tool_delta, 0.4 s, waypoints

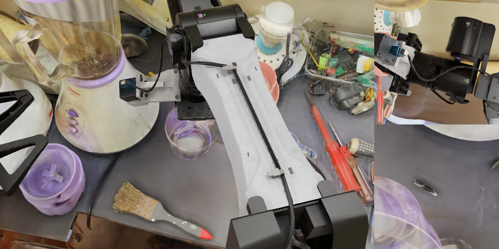R 7 542 317, -9 97 21, -6 -22 97, 5. L -182 368 187, 71 18 68, 18 -98 8, 94. Camera 666, 0 89 45, 100 0 0

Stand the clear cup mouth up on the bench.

R493484520507492500495 L500500500500500500501
